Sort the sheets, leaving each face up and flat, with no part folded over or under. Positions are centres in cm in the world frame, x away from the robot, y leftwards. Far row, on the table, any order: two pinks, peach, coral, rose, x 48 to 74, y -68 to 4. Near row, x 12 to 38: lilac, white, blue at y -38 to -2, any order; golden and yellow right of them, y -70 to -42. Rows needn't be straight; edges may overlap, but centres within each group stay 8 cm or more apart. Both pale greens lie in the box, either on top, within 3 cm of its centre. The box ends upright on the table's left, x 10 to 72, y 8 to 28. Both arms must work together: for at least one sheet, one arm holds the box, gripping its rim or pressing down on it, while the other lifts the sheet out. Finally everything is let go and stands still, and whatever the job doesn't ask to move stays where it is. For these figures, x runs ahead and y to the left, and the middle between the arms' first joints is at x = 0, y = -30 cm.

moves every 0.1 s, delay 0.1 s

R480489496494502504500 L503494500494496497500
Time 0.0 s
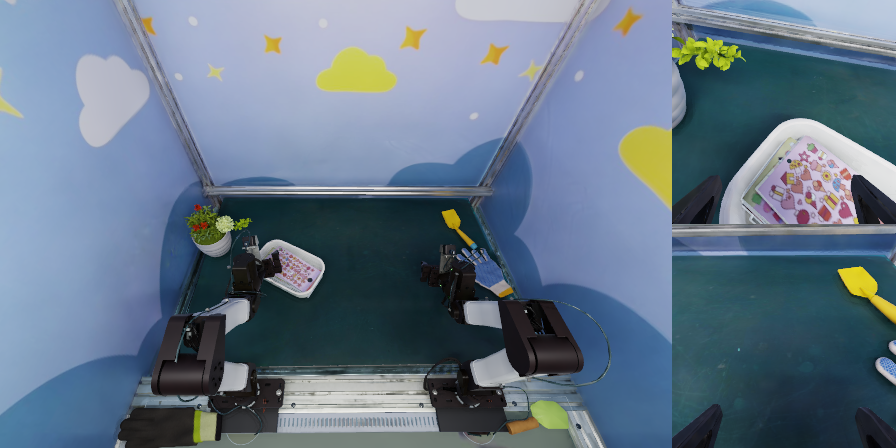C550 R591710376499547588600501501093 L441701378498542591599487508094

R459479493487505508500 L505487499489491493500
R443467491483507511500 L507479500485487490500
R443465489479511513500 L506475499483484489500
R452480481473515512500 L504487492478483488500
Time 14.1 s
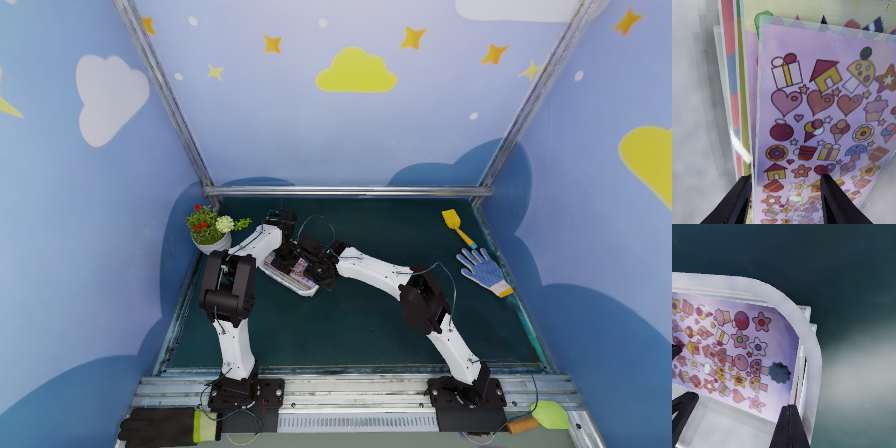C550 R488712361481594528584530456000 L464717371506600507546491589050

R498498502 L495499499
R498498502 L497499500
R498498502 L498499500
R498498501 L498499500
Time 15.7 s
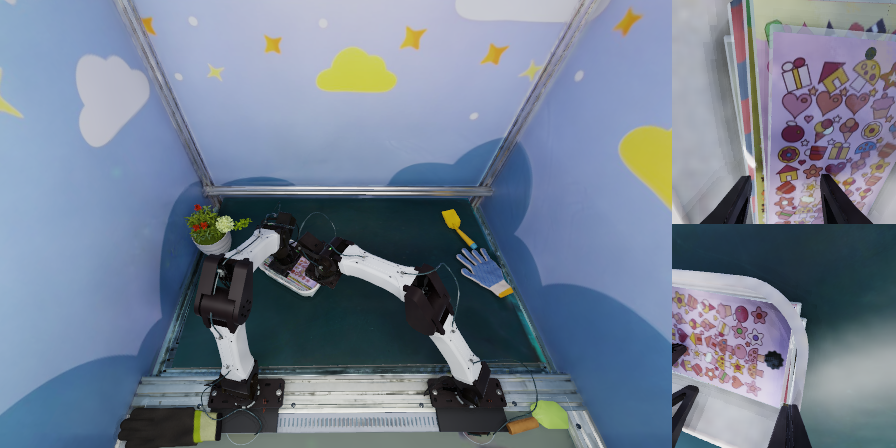C550 R491708359483595526587527459003 L464717370506599513550486585050

R503481503513472499512 L512494514517502489500
R502485506515467499509 L511493515518502488500
R499487509516463500513 L510490516517502489500
R498487512517461501509 L510487516515502489500
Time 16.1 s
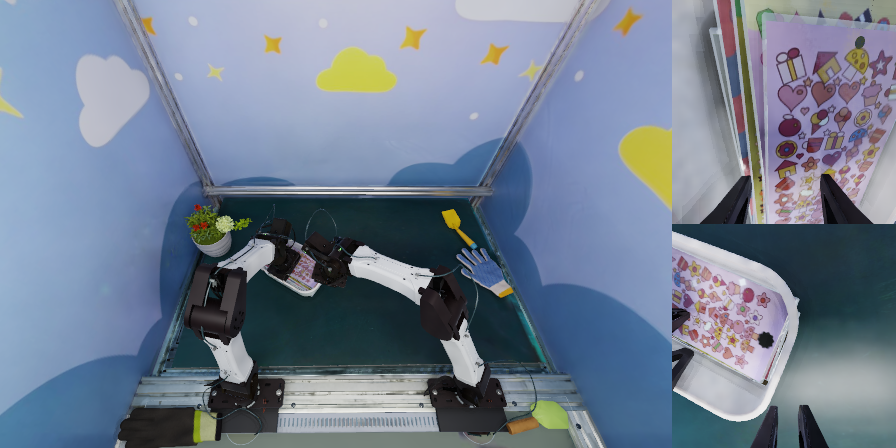C550 R496703356480594528597523490020 L464717370515596526550471581050

R496486512518459501513 L510483516514502490500
R494484511518458502509 L510481515514502491500
R492483510518458502514 L511478514515502490500
R492483509518457502510 L511474516517502489500
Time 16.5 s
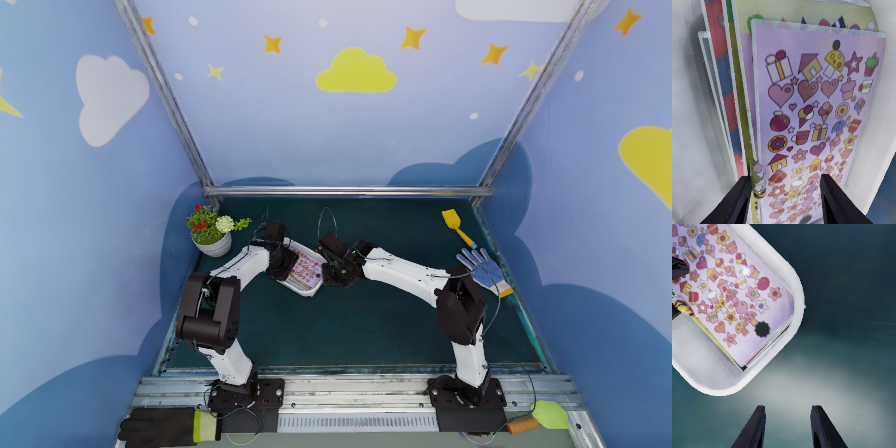C550 R500702355474592529595519525035 L464714371519592534548461579050

R493484508518457502514 L512472517518502487500
R494484508518457502509 L512472517519502487500
R494484507518457502513 L513473517519502487500
R493483507518456503509 L513473518520502486500
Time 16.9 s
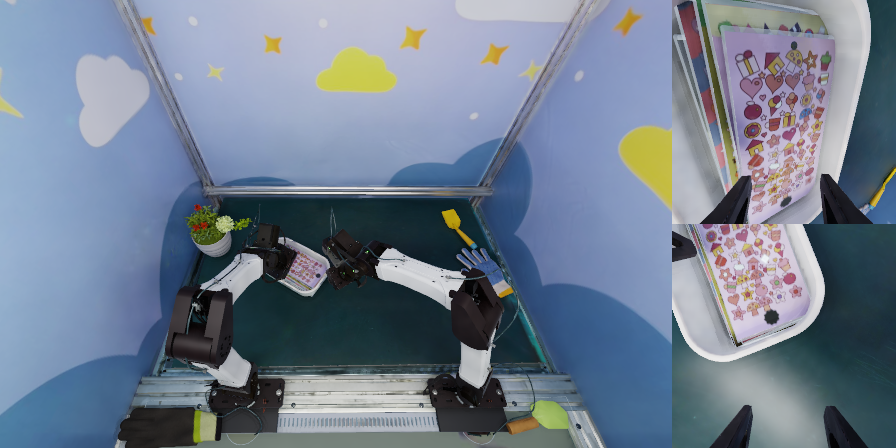C550 R504699355466590527574508566055 L466708372528583548544445571050

R490486506514468504505 L512478517516501488500
R487488507510479505500 L510483516512501491500
R484491506507488506500 L510486514508501493500
R485493507505493507500 L509489511506501494500
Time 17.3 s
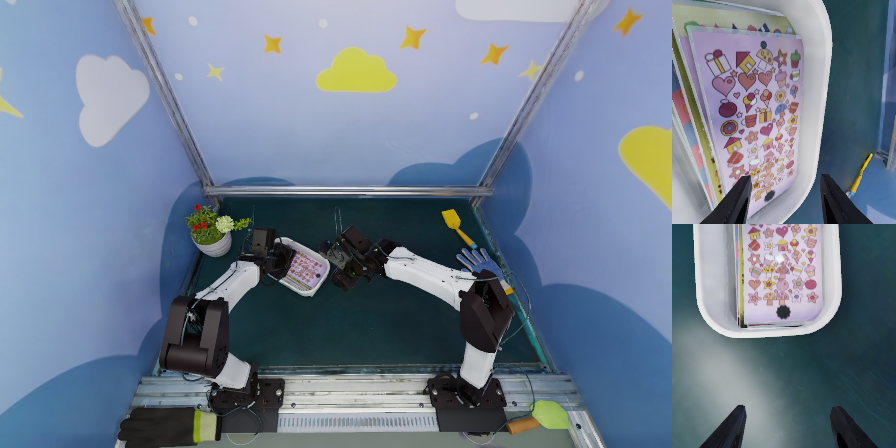C550 R506697354462589525557501582060 L466705374532577555541436565050

R485493507504496507500 L508491509505501495500
R486493507504498508500 L507492508504501496500
R488494507503499507500 L506494507503501496500
R491495506502500505500 L504496504502501498500
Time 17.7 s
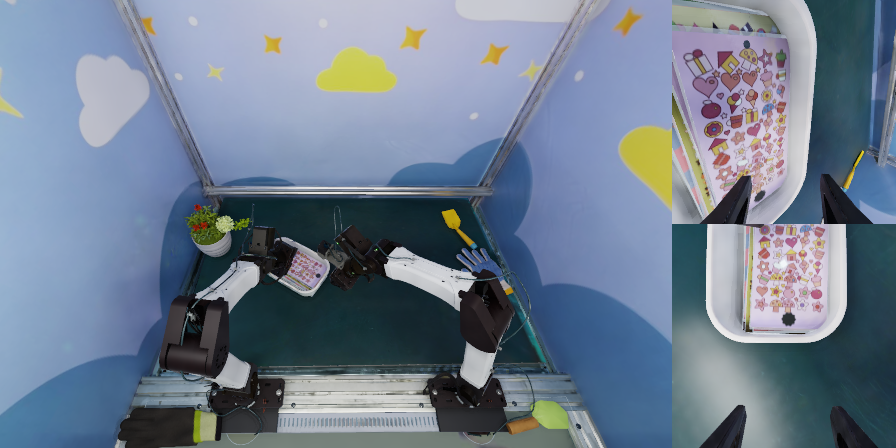C550 R504697355458587525553501585060 L468703376535574557540433563050

R494496505502500503500 L503498503
R497497503 L501500502
R499499502
hold
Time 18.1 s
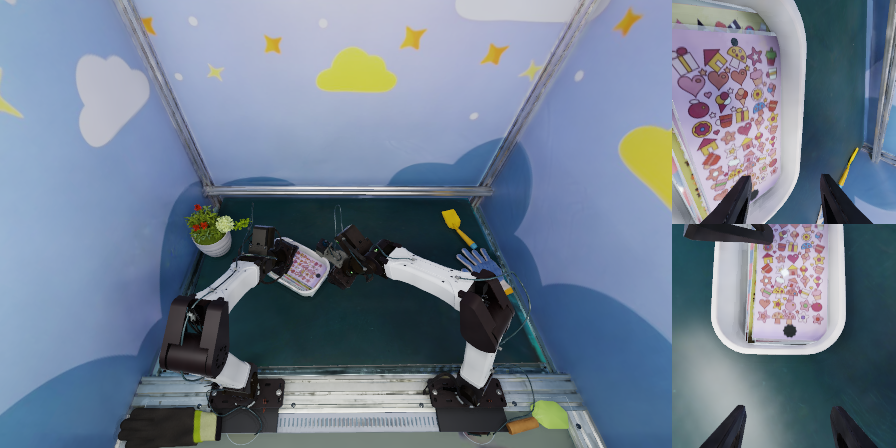C550 R502696356455585527552501585060 L468702377536573558539431561050

hold
hold
L496510493493500504500
L491519486486500509500
L487527481480500513500
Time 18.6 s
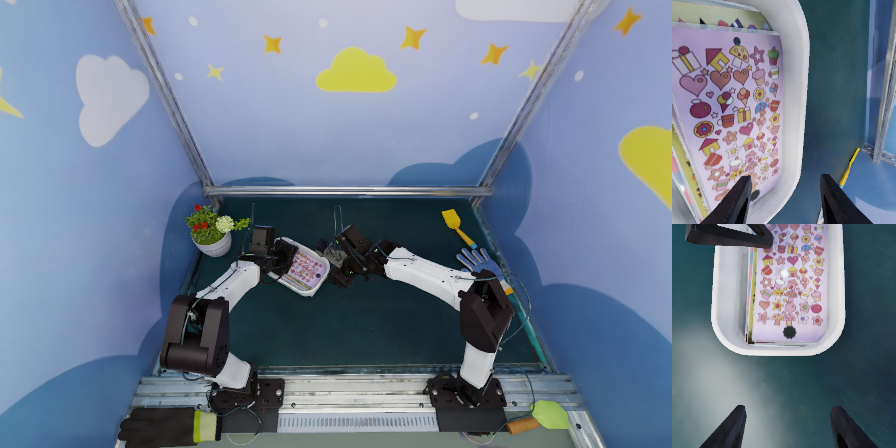C550 R502696356455585527552501585060 L468703376536574557539433563050

L484531477477500516500
L486533478476500517500
L489532479476501517500
L492525483480501514500
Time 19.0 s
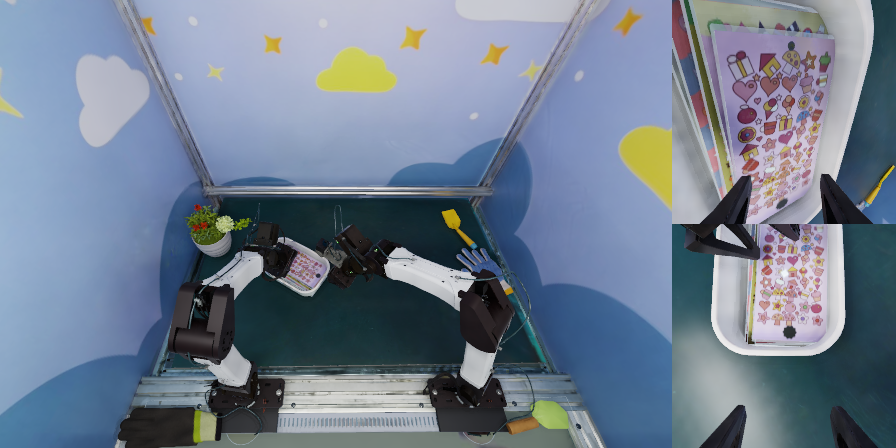C550 R502696356455585527552501585060 L466711373527587541545451575050

L492519486484501512500
L492512487489501509500
L493507489492501507500
L494504489495501506500
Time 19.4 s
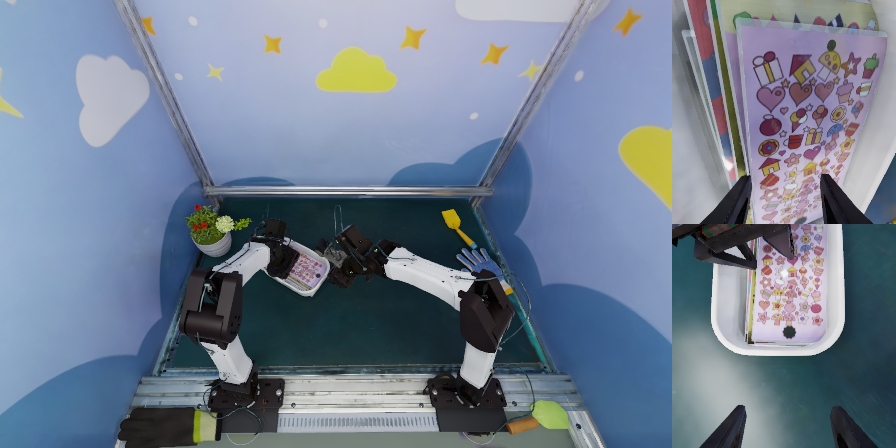C550 R502696356455585527552501585060 L465716372520593530548464580050

L495503491496501505500
L496503492496501505500
L496503492496501504500
L497502494497501503500
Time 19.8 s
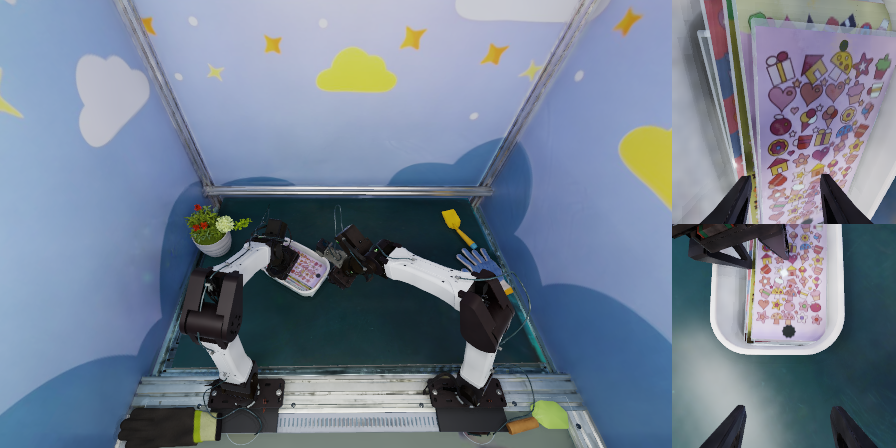C550 R502696356455585527552501585060 L464716371518594527549467581050

L498502496498501502500
L499501498
hold
hold
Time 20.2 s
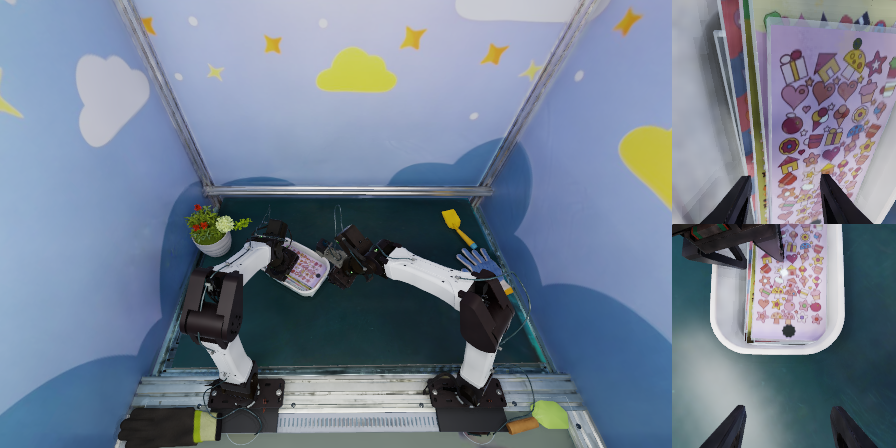C550 R502696356455585527552501585060 L464716369516595525550470581050

hold
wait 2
L502500504
L504500507
L505500508
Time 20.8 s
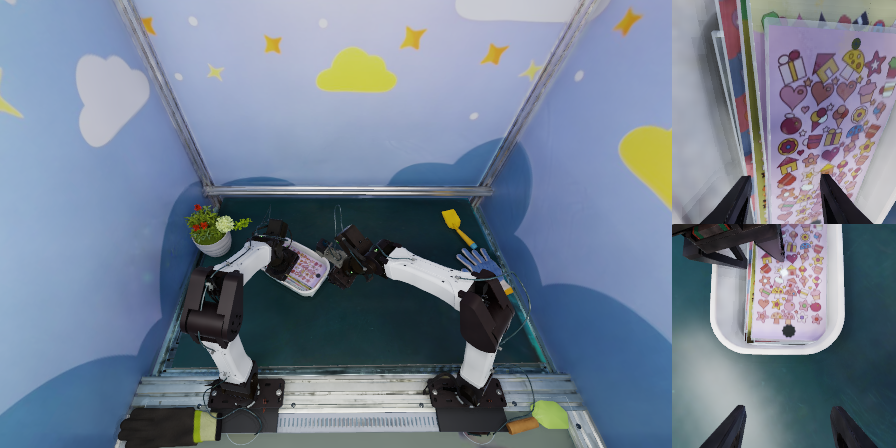C550 R502696356455585527552501585060 L464716370516595525550470581050

L505500508
L505500507
L506498509
L507497510
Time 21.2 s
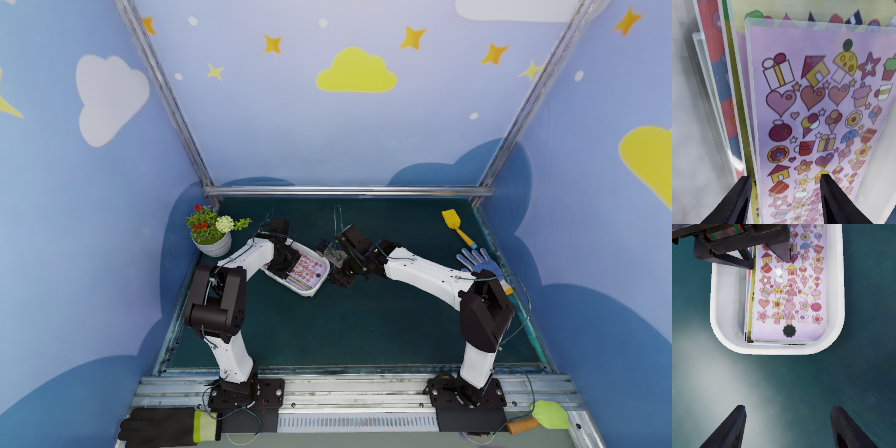C550 R502696356455585527552501585060 L465717371515596523552473581050

L507496511503499498500
L507496510503499498500
L506496509503499498500
L506493508505499496500
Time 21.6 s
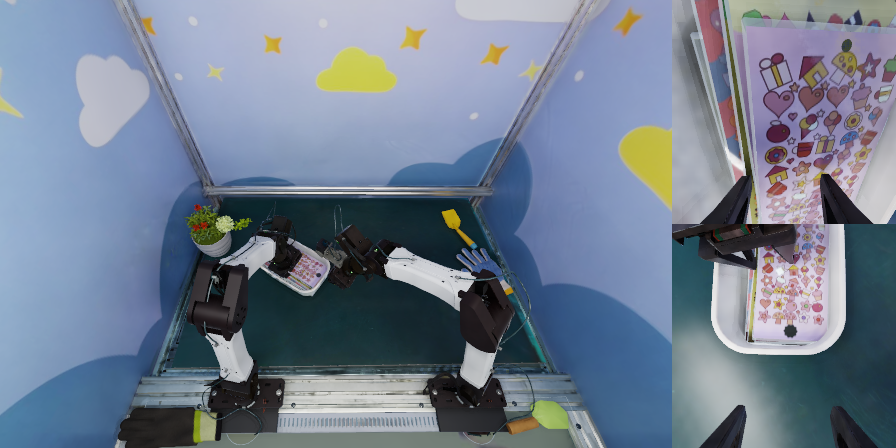C550 R502696356455585527552501585060 L465717372514596522552474581050

L506490508507499495500
L506485508510499493500
L506481509513498491500
L507473510517498488500
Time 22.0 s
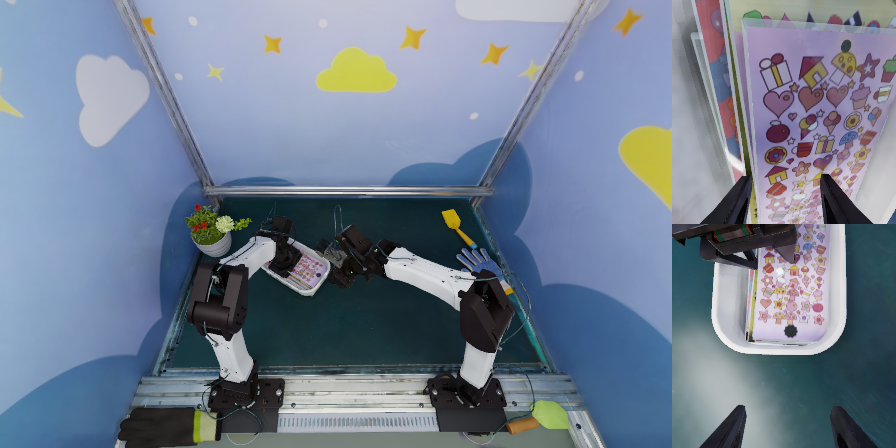C550 R502696356455585527552501585060 L465717372514596524552472581050

L508468511520499486500
L509466512523499484500
L509467512524499483500
L509468513524499482500
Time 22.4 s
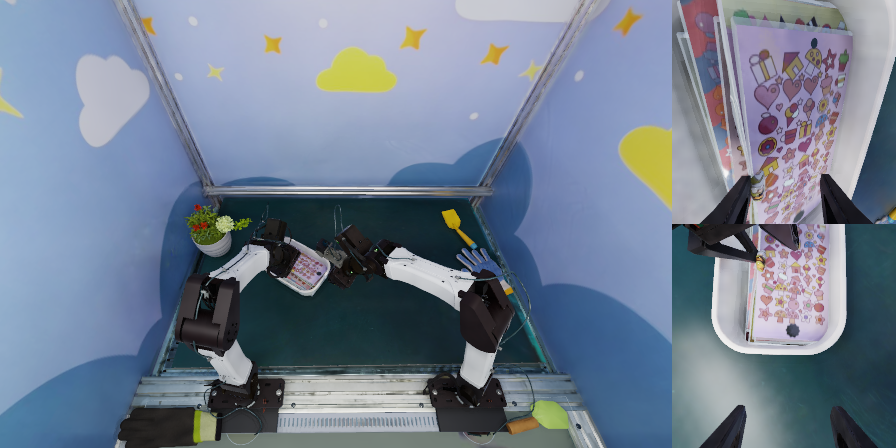C550 R502696356455585527552501585060 L467710373524588541548453574050

L509468515524499482500
L507474514519500486500
L506479512513500490500
L505483509509500493500
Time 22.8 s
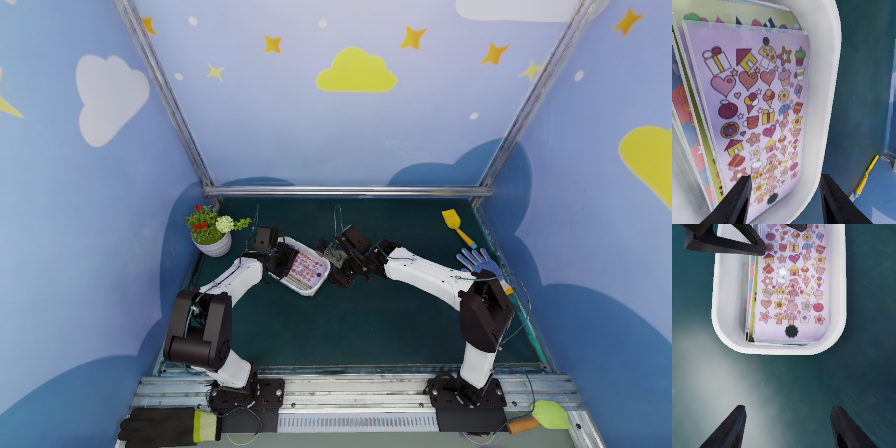C550 R502696356455585527552501585060 L468706375532579553543438566050

L503487505506499494500
L502489503505499495500
L501490502505499495500
L501491501504499496500
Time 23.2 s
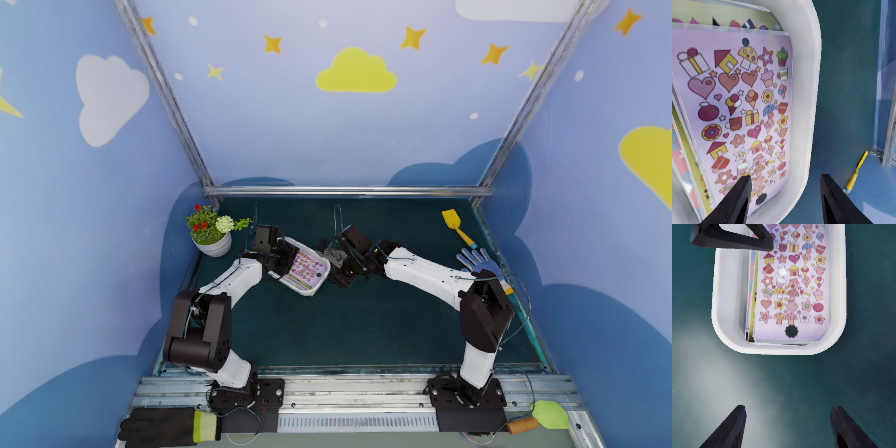C550 R502696356455585527552501585060 L469704377535575556541434563050

L500494501503500498500
L501497501
hold
hold
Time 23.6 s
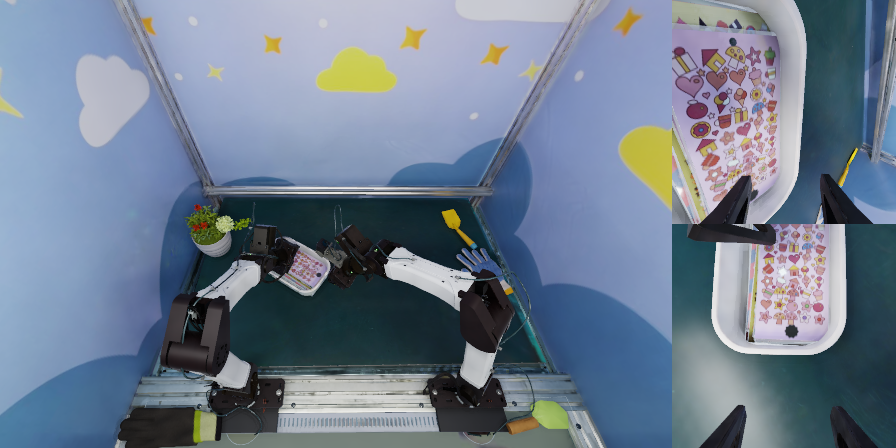C550 R502696356455585527552501585060 L469702378536572559539431561050

L499502499
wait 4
L497509492492501505505
L493517485484501510505
L491524483477501515508
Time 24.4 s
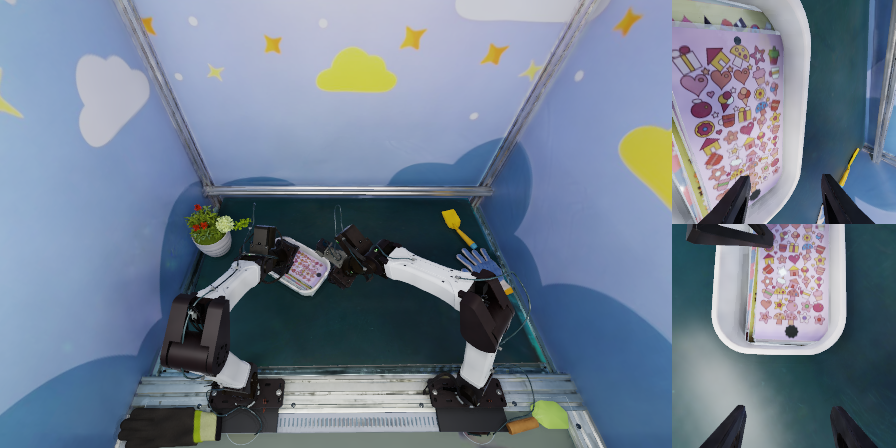C550 R502696356455585527552501585060 L469703376536574556539433563053

L489530484473501518506
L490536484469501521500
L491539481467501522500
L492532483471501520500
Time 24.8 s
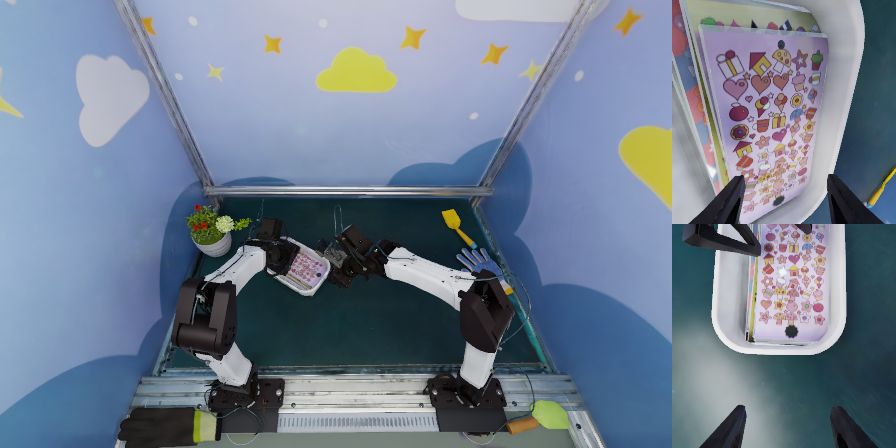C550 R502696356455585527552501585060 L467709375525589538547454576060

L492526483475501517500
L492518484482501513500
L493513486488501509500
L494509488492501507500
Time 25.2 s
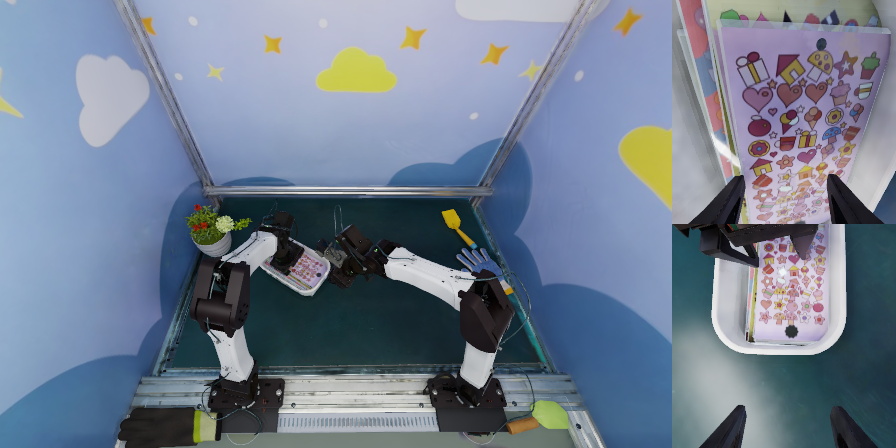C550 R502696356455585527552501585060 L466716374514597520552475582060

L496507491494501506500
L497506493495501505500
L498506494495501504500
L498505494495501504500
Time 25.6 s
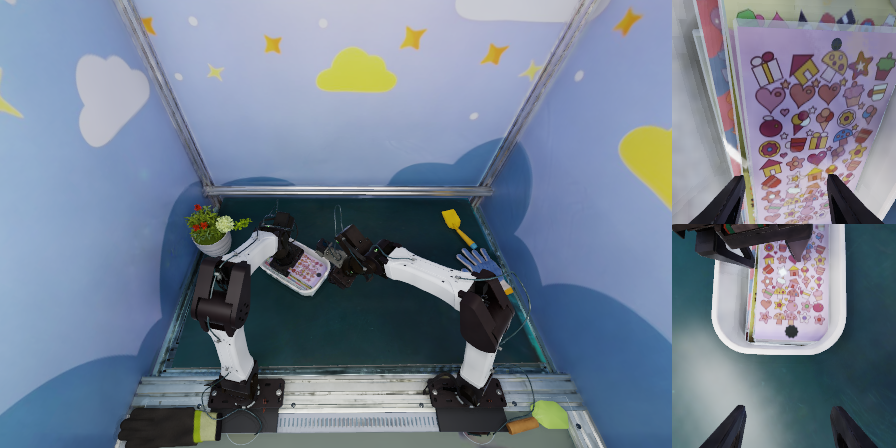C550 R502696356455585527552501585060 L466716373512598518552478583060

L498505495496501503500
L499503497497500503500
L499501499
hold
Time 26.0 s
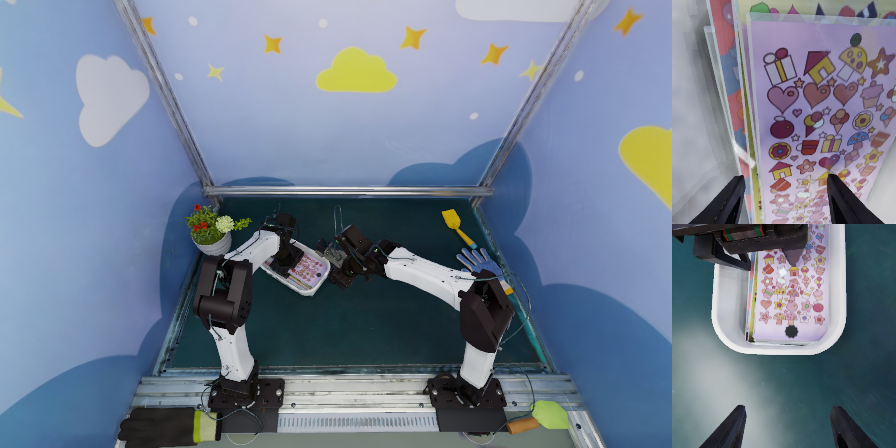C550 R502696356455585527552501585060 L465717371509599514553483583060

hold
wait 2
L502500503
L504500506
L505500508
